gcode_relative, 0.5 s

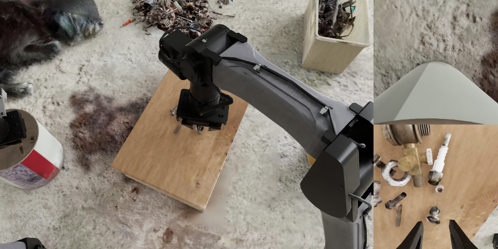R 299 -32 145, 0 1 -100, -16 -99 -1, 35. L 296 421 92, 28 10 -95, 33 -94 0, 15. Camera 2 -3 723, 46 1 -89, 0 -100 -1

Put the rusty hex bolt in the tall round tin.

T1 G91 G1 X0.0 Y0.1 Z-6.2 A-0.4 B0.9 C0.0 S35.8
T2 G91 G1 X-0.3 Y0.3 Z-10.1 A-0.1 B0.0 C0.1 S10.4
